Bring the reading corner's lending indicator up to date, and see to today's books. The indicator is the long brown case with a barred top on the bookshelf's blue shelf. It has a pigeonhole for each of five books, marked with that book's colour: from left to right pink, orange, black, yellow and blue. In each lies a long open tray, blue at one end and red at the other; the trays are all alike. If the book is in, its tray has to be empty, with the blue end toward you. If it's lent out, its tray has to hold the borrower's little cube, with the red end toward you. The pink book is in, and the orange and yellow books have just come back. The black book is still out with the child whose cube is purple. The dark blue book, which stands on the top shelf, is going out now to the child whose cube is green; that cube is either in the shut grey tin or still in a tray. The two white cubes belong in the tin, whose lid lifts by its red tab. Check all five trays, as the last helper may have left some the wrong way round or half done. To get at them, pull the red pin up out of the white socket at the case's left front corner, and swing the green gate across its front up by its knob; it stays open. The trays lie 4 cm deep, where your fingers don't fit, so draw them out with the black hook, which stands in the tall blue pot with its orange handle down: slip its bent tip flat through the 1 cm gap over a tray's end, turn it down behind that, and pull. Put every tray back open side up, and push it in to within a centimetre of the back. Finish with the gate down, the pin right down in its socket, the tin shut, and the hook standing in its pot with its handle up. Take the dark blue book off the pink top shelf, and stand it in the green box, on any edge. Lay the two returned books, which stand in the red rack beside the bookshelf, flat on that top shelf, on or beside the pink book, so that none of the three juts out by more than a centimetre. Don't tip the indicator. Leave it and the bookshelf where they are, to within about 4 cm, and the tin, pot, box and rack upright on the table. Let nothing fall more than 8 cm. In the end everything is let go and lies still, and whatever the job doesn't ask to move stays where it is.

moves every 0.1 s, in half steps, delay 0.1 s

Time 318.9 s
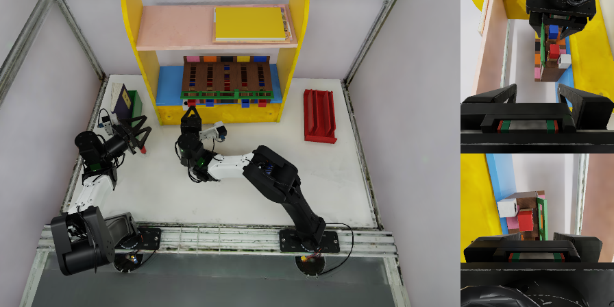C561 R467693395506496600509401496045 L428681381566500575504600496055

R501540520493500486500 L489482484508510502500
R501538518493500486500 L493484486508508502500
R501540516493500486500 L498482490508506504500
R501540512493500484500 L502480492510504504500
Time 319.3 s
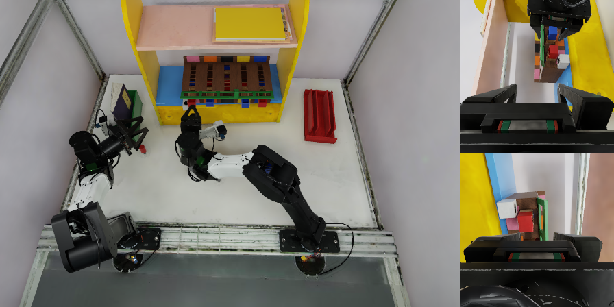C561 R467693396506496600509401495045 L425682380569500573505600495055

R501540512493500484500 L502480494510502504500
R501540512493500486500 L500484494508500502500
R501540512493500486500 L500484494508500502500
R501540512493500486500 L500484494508500502500
R501540512493500486500 L500484494508500502500
R501540512493500486500 L500484496508500502500
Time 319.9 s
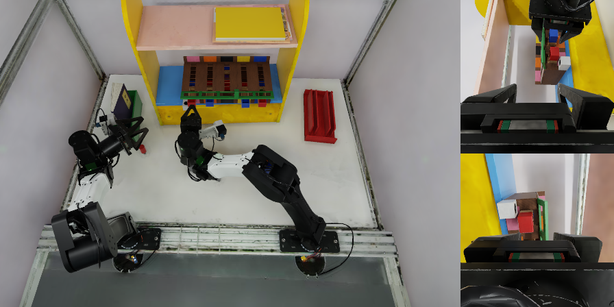C561 R467693396506496600509400496045 L426681380570500572504600496055

R502536510493500486500 L498484496508500502500
R502522506496500490500 L498486496506500502500
R500506500 L500488496
L500488496
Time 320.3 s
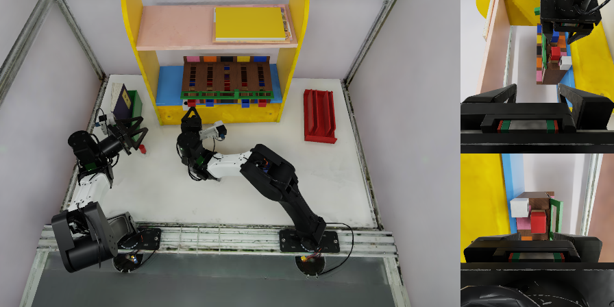C561 R467697397506499600504400498045 L426680380570499572504600497055

L500488496
L500488496
L500490496
L500490496
L500490498
L500490498
L500490496
L500488496
R502500506 L500490498
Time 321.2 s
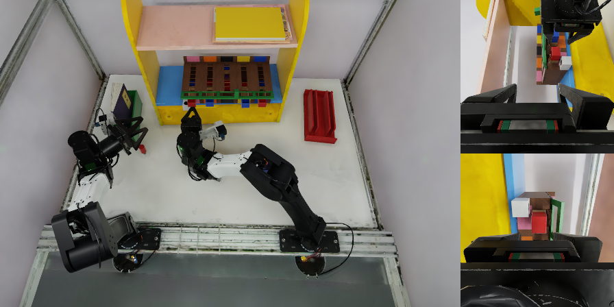C561 R467698397506499600503400499045 L426680380570499571504600497055

R503500512 L500490498
R501500518 L500490498
R501500522 L500490498
R503502524 L500490498
R503506522 L500490498
R501508514 L500490498
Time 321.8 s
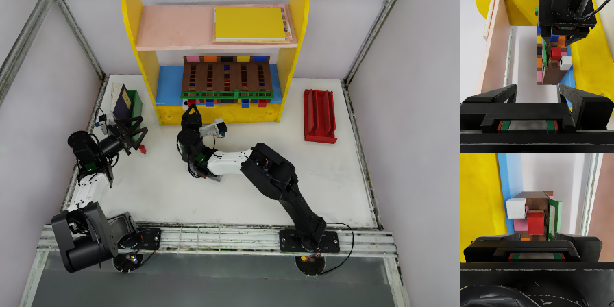C561 R468697400506498600504400498045 L426680380570499571504600498055

R498508510 L500494498
R498508506
R498508504
R498506504
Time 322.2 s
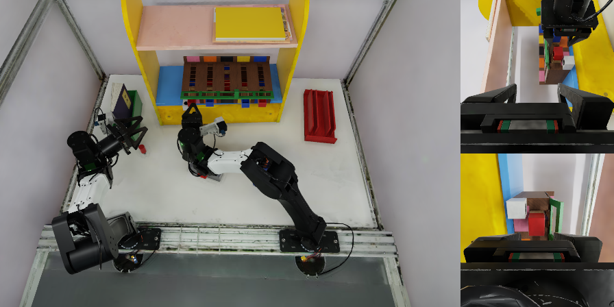C561 R468697401506499600503400498045 L426679380570498572503600500055

R498506504
R498506504
R500506504
R500506504
R500506504
R500504504
R500504504
R500504504
R500504504
R501504518
R501502532
R501502528
R501502528
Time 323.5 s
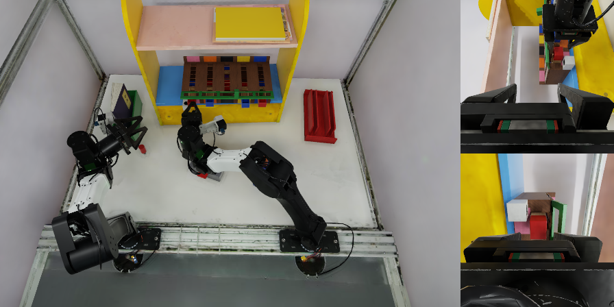C561 R467697404506499600503400498045 L426679380570498572503600499055

R499502522
R497502522
R499502516
R499502516
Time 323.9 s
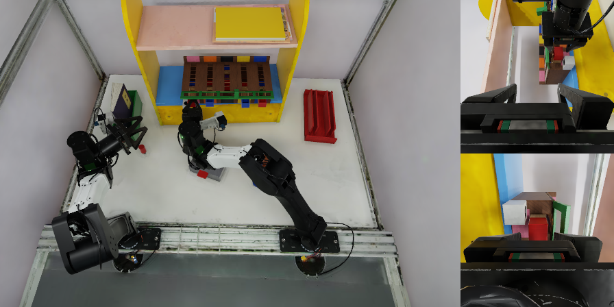C561 R468697408506499600503400498045 L426679380570498572503600499055

R499502514
R499502516
R501502518
R501500518
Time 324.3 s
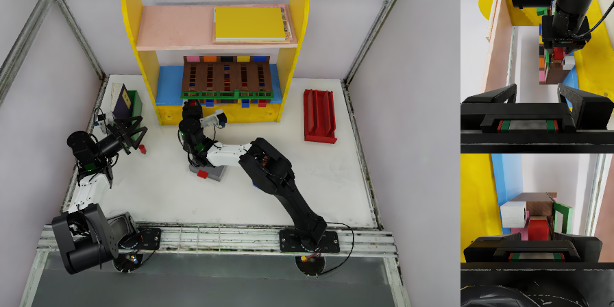C561 R467697410506499600503400499045 L426679380570498572503600499055

R499502512
R498500506
hold
hold
